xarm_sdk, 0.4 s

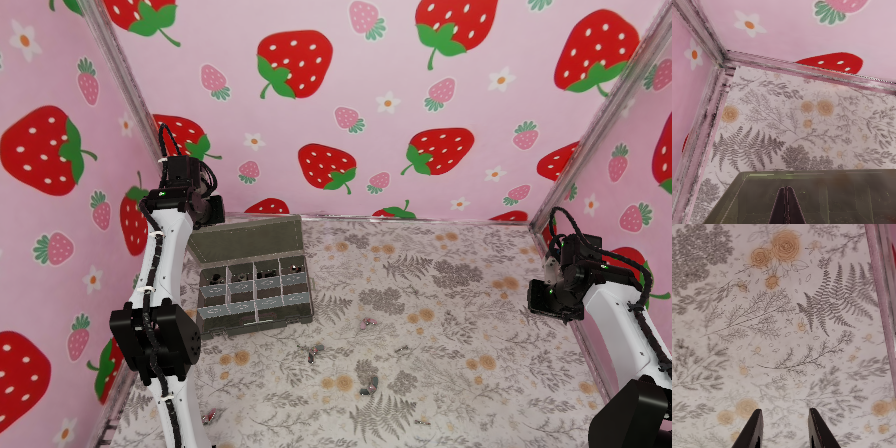R 357 -394 161, 31 -8 -95, -25 -97 0, 31. L 545 388 238, 61 10 -79, 19 -98 3, 1. Camera -55 53 890, 67 2 -75, 3 -100 0
right.set_servo_cartesian([357.0, -393.9, 160.5, 179.7, -19.0, -14.1])
right.set_gripper_position(280)
left.set_servo_cartesian([545.4, 388.5, 237.6, 178.1, -37.8, 12.3])
left.set_gripper_position(12)

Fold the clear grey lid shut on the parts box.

right.set_servo_cartesian([357.0, -393.9, 160.5, 179.7, -19.1, -14.2])
right.set_gripper_position(281)
left.set_servo_cartesian([541.6, 386.4, 233.0, 179.1, -36.4, 12.0])
left.set_gripper_position(18)
